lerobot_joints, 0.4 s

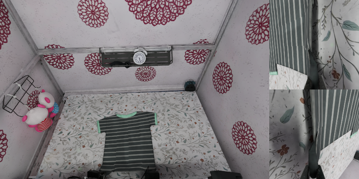R joints 88 78 37 -48 41 -2, 118 -117 57, 67 -1 -74, 74 -1 67, 11. L joints -75 43 16 -28 -26 31, 121 128 58, 57 -40 -72, -78 1 -62, 11. Camera -61 -44 887, 69 -1 -72, -3 -100 -2
{"right_j1.pos": 87.6, "right_j2.pos": 77.5, "right_j3.pos": 36.8, "right_j4.pos": -47.9, "right_j5.pos": 40.9, "right_j6.pos": -2.2, "right_grip.pos": 12, "left_j1.pos": -75.0, "left_j2.pos": 42.8, "left_j3.pos": 16.3, "left_j4.pos": -28.4, "left_j5.pos": -26.0, "left_j6.pos": 31.3, "left_grip.pos": 12}

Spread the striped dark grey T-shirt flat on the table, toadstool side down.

{"right_j1.pos": 87.4, "right_j2.pos": 77.4, "right_j3.pos": 36.5, "right_j4.pos": -48.6, "right_j5.pos": 41.3, "right_j6.pos": -2.5, "right_grip.pos": 0, "left_j1.pos": -75.2, "left_j2.pos": 42.5, "left_j3.pos": 16.3, "left_j4.pos": -28.4, "left_j5.pos": -26.0, "left_j6.pos": 31.1, "left_grip.pos": 0}
